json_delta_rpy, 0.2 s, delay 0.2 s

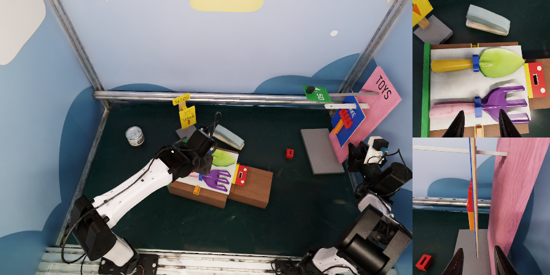R 387 -488 216, 99 7 -12, 8 -100 2, 33. L 317 60 200, 51 -21 -83, -29 -95 5, 41. Camera -100 17 963, 56 4 -83, 4 -100 -1

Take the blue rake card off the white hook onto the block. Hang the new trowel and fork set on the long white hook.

{"right": {"grip": 0.34}, "left": {"position": {"x": -0.4, "y": 0.3, "z": -3.2}, "rotation": {"roll": 0.3, "pitch": 0.2, "yaw": -0.1}, "grip": 0.42}}
